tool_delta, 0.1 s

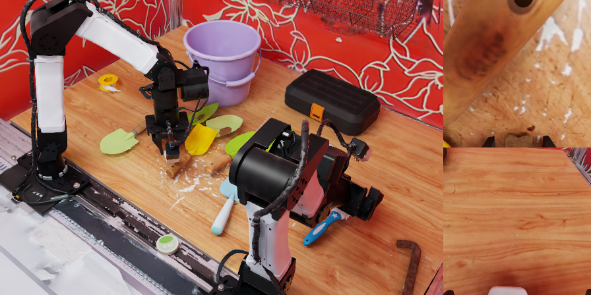R 304 788 771, 70 44 57, 67 -13 -73, 92. L -128 843 965, 0 100 0, -98 0 -19, 35. Camera 856, 0 66 75, 100 -1 0

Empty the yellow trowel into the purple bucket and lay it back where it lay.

R500500500 L500500500500500500495
